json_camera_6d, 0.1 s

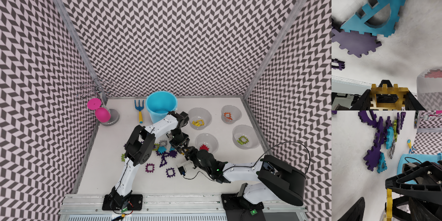R 113 247 853, -58 -18 80, -35 -82 -44, 63. L 102 233 866, 32 84 45, 74 -51 43, 48. Camera 892, -1 -63 -78
{"right": {"position": [0.113, 0.247, 0.853], "rotation": [-0.738, 0.536, -0.410, -0.352, -0.824, -0.443], "gripper": 0.063}, "left": {"position": [0.102, 0.233, 0.866], "rotation": [-0.592, -0.196, 0.782, 0.741, -0.514, 0.432], "gripper": 0.048}}

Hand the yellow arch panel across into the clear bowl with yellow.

{"right": {"position": [0.113, 0.244, 0.854], "rotation": [-0.737, 0.542, -0.404, -0.350, -0.817, -0.459], "gripper": 0.064}, "left": {"position": [0.102, 0.233, 0.866], "rotation": [-0.592, -0.196, 0.782, 0.741, -0.514, 0.432], "gripper": 0.031}}
